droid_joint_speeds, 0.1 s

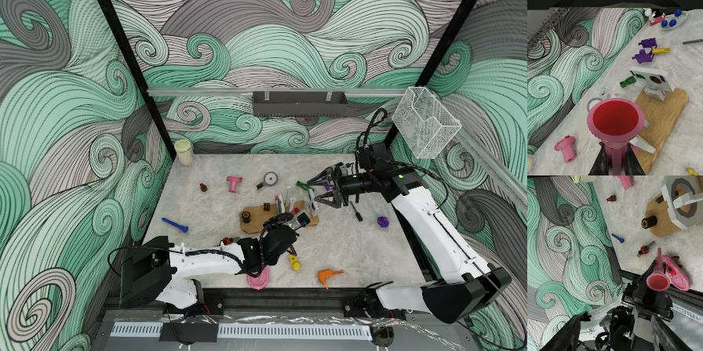R joints 18 78 86 -58 -48 61, 260 -84 329, 17 85 -51, -30 -44 -84, 63. L joints -69 80 43 12 -44 19, 247 -10 198, 88 -36 -31, -47 -66 -58, 15. Camera -132 66 861, 65 1 -76, 1 -100 0

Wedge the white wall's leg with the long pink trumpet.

[0.02, -0.01, -0.02, 0.02, 0.03, 0.02, 0.33, 0.33, 0.00, -0.24, 0.72, 0.68, 0.74, 1.00]
